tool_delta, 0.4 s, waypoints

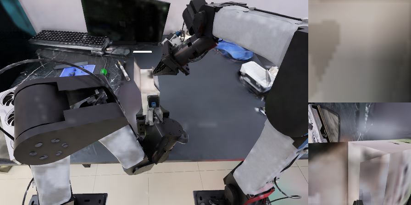R 10 351 419, -73 68 6, 69 72 9, 0. L -5 471 367, -11 16 98, 99 0 11, 58. Camera 554, 1 77 64, 100 -1 0

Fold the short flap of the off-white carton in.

R497508516498500504500 L493501500498498503489
